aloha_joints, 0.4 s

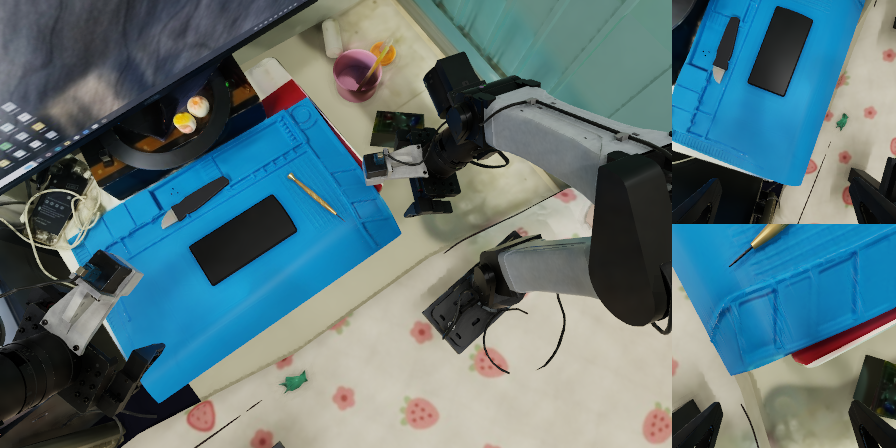R joints -20 79 36 -44 -23 -80, 214 -258 183, 18 36 -92, 87 -50 -3, 94. L joints -3 83 78 -77 24 69, 266 166 351, 11 -41 -91, -97 -26 0, 94. Camera 97 -11 868, 20 -17 -97, -65 -76 0
[-0.058, 1.448, 1.361, -1.336, 0.417, 1.209, 0.99, -0.353, 1.387, 0.636, -0.775, -0.399, -1.391, 0.99]

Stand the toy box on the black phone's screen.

[-0.058, 1.448, 1.361, -1.336, 0.417, 1.209, 1.00, -0.474, 1.605, 0.763, -0.706, -0.431, -1.489, 1.00]
